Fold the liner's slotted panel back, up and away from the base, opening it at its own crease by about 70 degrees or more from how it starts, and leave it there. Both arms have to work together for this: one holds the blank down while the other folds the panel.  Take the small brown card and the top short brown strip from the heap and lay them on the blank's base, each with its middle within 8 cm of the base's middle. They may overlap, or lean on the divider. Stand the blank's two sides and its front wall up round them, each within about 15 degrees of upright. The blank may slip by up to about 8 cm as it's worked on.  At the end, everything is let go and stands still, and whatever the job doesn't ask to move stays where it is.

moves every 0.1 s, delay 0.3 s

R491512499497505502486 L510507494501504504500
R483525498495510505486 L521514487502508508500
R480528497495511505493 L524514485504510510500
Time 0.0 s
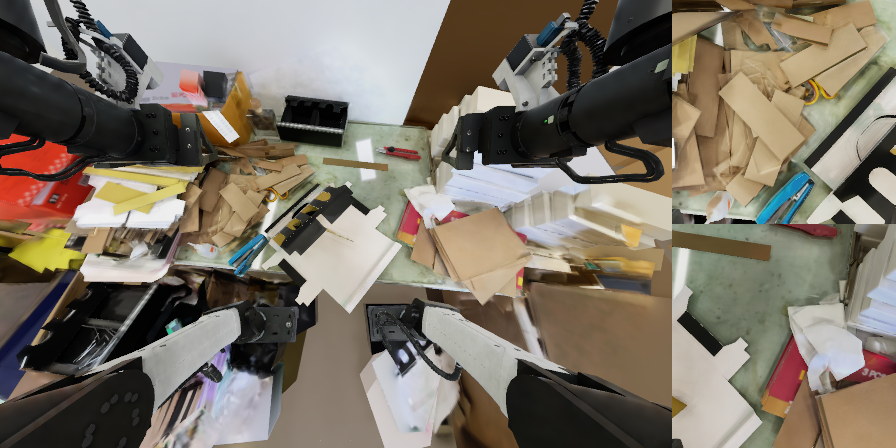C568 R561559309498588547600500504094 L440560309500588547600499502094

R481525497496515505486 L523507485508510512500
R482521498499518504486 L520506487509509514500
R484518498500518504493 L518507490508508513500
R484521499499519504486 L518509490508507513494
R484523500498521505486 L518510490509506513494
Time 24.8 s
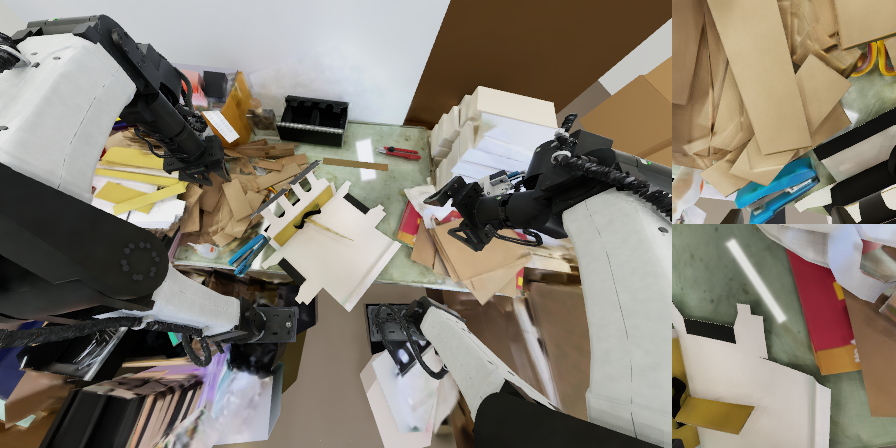C568 R562595297472589535567544441093 L434592318502600499596498526040

L491496511515488508505
L489494516518486510508
L490496514515488509505
L489496515516487510510
L488496518518486510509
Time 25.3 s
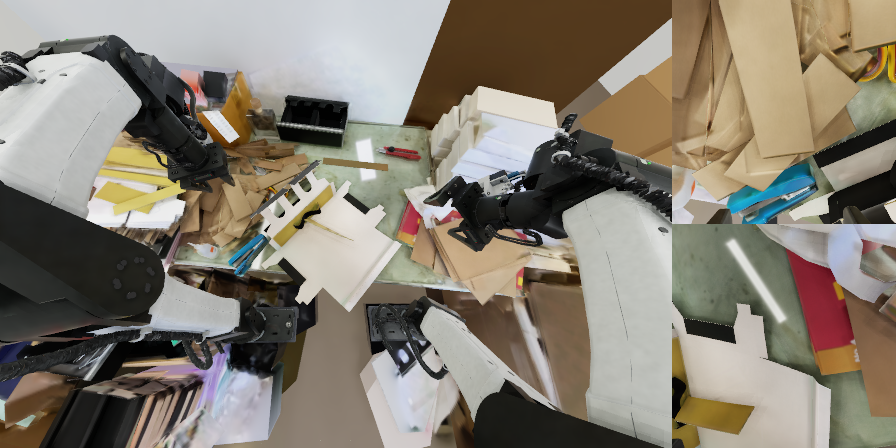C568 R562595297472589535567544441093 L434596316499600504593499536054

L489496515516488510505
L491491516514491508500
L492489517512494507500
L493490514509496505500
L494491511508497505500
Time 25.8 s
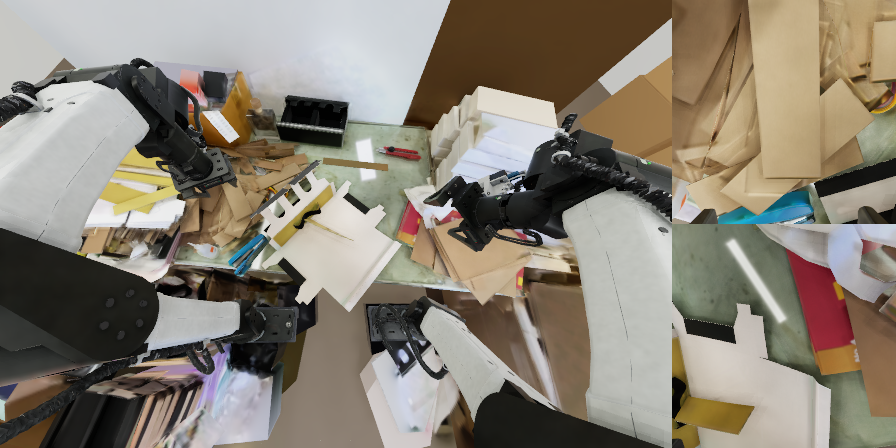C568 R562595297472589535567544441093 L432598317491599513588502547063

L495491509507497504500
L496492508506498504500
L497494505504499502500
L498498503
hold
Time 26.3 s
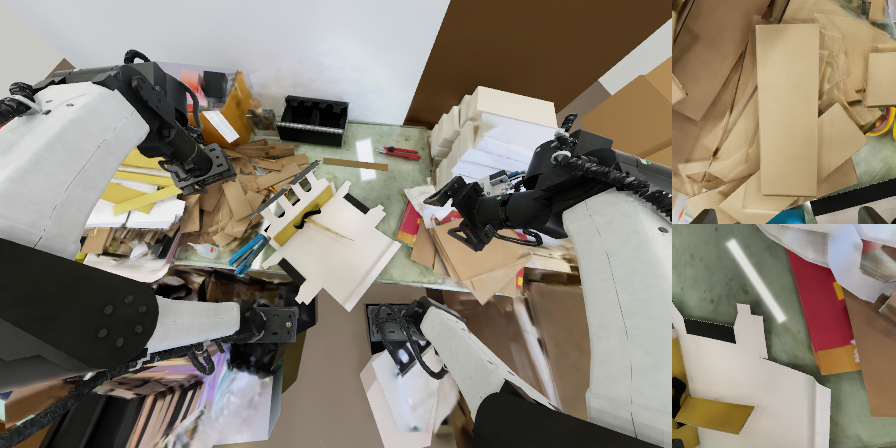C568 R562595297472589535567544441093 L431596319488598518587502549063

hold
hold
hold
L500516498494500495500
L500531497488500490500
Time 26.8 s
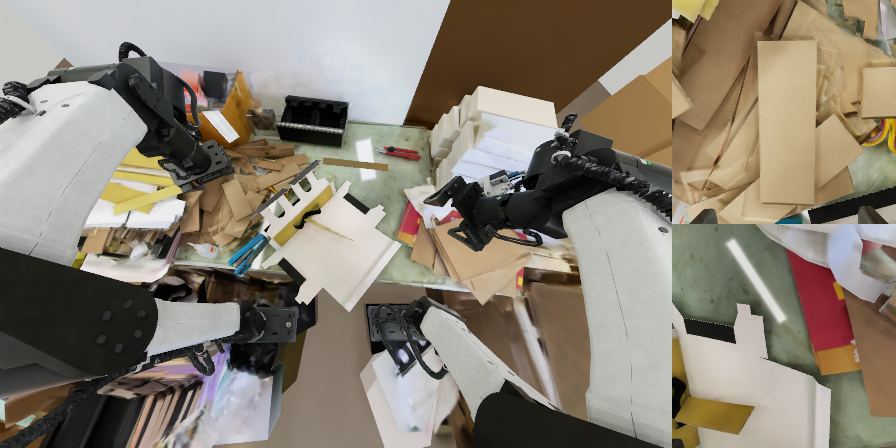C568 R562595297472589535567544441093 L431595320486597521587502550063

L502532498488501490500
L502542497484501486500
L505541496483502484500
L506535497486503485500
L507530497489503487500
L508522498493503490500
L507517499495502491500
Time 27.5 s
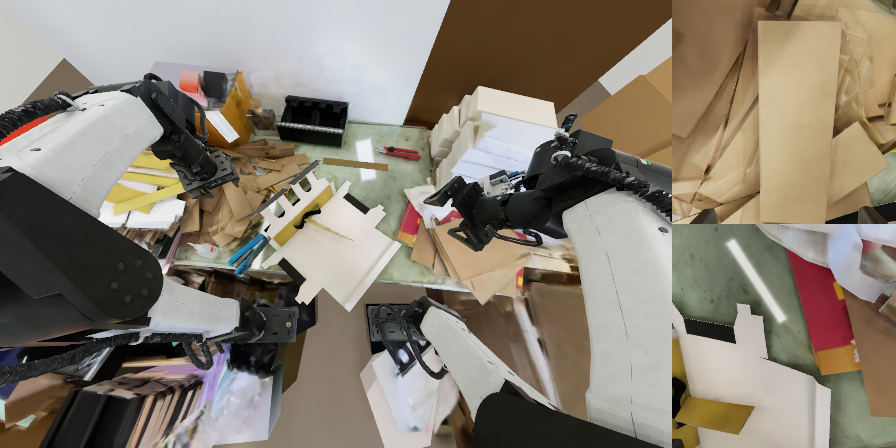C568 R562595297472589535567544441093 L429610320495600504586502552063

L506521498496502492500
L505523499497502493500
L505524498496502494500
L505520499497502494500
L505519499497502494500
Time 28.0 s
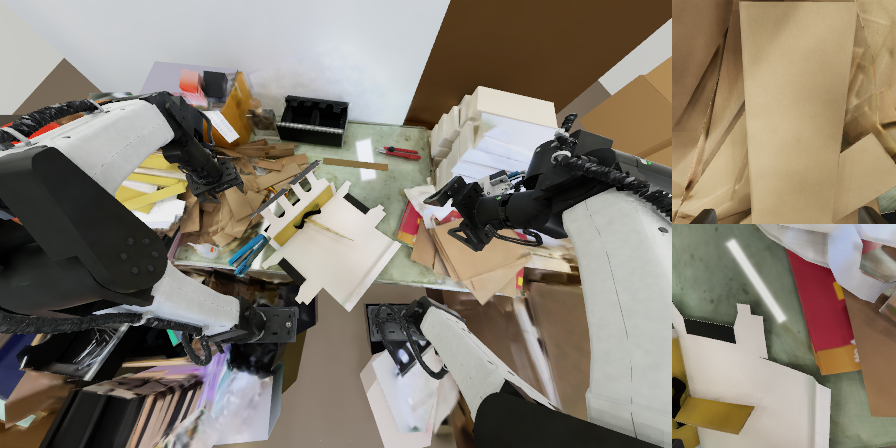C568 R562595297472589535567544441093 L430614320499600501586500551063

L505519498497502494500
L506520498496502494500
L506521497496502494500
L506521497496502494500
L506518497496502494500
